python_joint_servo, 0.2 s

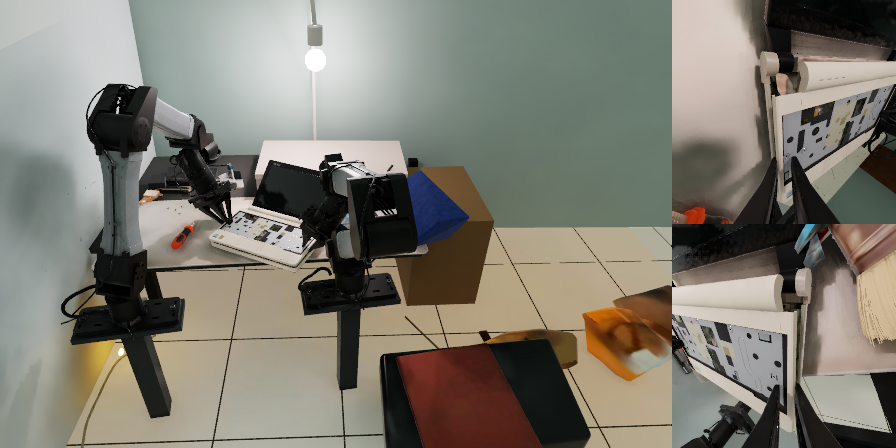R joints 3 39 19 -51 -22 42, 137 -159 37, 28 39 -88, -51 -71 -48, 16. L joints -22 113 76 -60 28 16, 274 34 38, -28 -39 -88, -52 -71 48, 16. Camera -758 -60 725, 81 -15 -57, -18 -98 0
right.servo_j([0.053, 0.685, 0.333, -0.891, -0.382, 0.732])
right.gripper.move(0.016)
left.servo_j([-0.385, 1.978, 1.328, -1.053, 0.483, 0.271])
left.gripper.move(0.016)

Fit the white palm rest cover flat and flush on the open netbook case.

right.servo_j([0.083, 0.690, 0.342, -0.890, -0.353, 0.782])
right.gripper.move(0.014)
left.servo_j([-0.380, 2.018, 1.360, -1.067, 0.502, 0.288])
left.gripper.move(0.013)
